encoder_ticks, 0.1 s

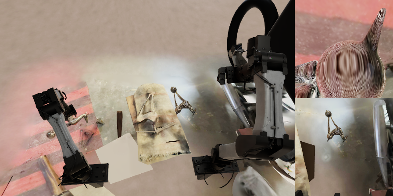R joints -13 76 99 -83 -6 -12, 278 -354 615, 50 -1 -87, 1 -100 1, 95. L joints 27 161 112 -47 2 -6, 405 505 119, -8 -8 -99, 54 -84 3, 49. Camera -189 27 1196, 56 -3 -83, -7 -100 0
1903,2915,3169,1103,1981,1913,95,2352,3880,3319,1516,2076,1979,49

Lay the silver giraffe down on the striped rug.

1903,2915,3169,1103,1981,1913,95,2368,3986,3403,1514,2058,2004,7
